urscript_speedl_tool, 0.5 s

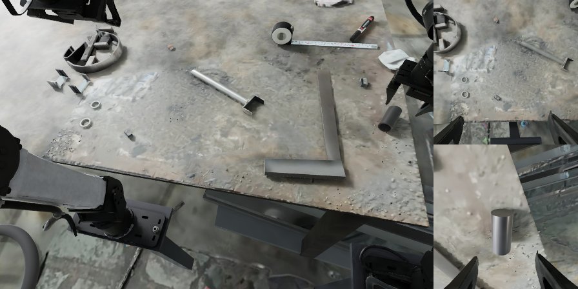R 376 500 383, 2 100 3, 80 0 -60, 58. L -253 253 433, 11 88 47, 97 1 -25, 92. Camera 574, -9 85 52, 99 11 0

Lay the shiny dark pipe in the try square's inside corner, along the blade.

speedl(in_tool([0.000, 0.001, 0.027, 0.00, 0.00, 0.00]), a=5) # right
rq_move(94) # right
speedl(in_tool([0.000, 0.000, 0.000, 0.00, 0.00, 0.00]), a=5) # left
rq_move(0) # left
